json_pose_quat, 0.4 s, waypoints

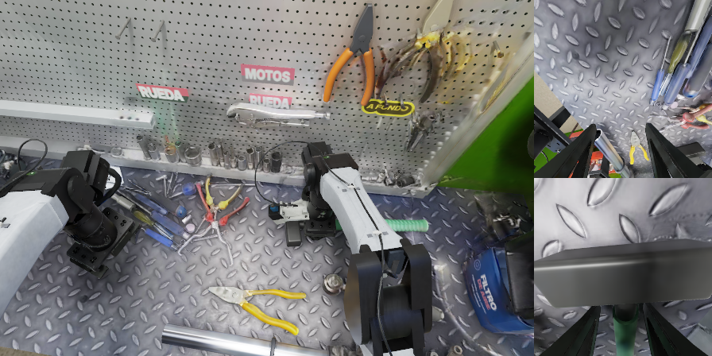R 460 -96 12, -2 -1 -100, 99 12 -2, 56. L 298 296 122, -2 0 -100, 95 -32 -2, 65. Camera 131 -21 724, 54 7 -84, 13 -99 0
{"right": {"position": [0.460, -0.096, 0.012], "rotation": [0.003, -0.663, -0.748, 0.009], "gripper": 0.056}, "left": {"position": [0.298, 0.296, 0.122], "rotation": [0.004, -0.811, -0.585, 0.008], "gripper": 0.065}}

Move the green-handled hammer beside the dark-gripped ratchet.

{"right": {"position": [0.462, -0.095, 0.012], "rotation": [0.003, -0.667, -0.745, 0.005], "gripper": 0.000}, "left": {"rotation": [0.005, -0.811, -0.585, 0.007], "gripper": 0.066}}
